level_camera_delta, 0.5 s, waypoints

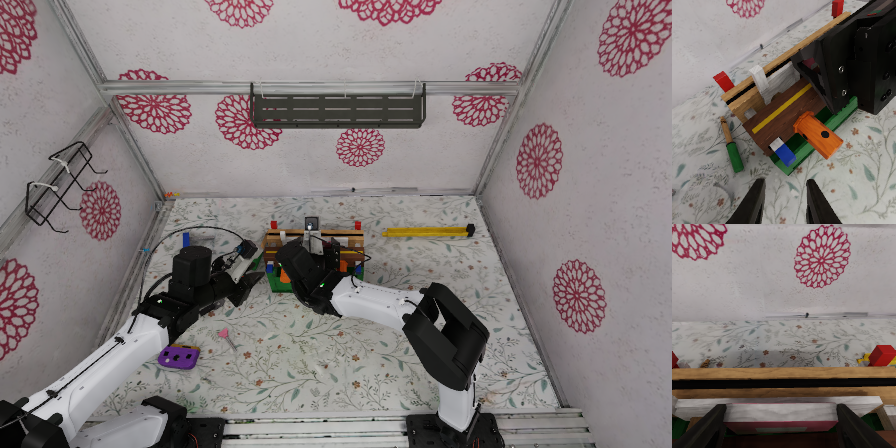R -57 688 516, 3 33 94, 100 -2 -3, 79. L -199 690 429, 51 54 67, 72 16 -67, 31. Camera 881, -1 77 64, 100 1 0

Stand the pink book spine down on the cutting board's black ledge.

R498516499500500499458 L500500500500500500501
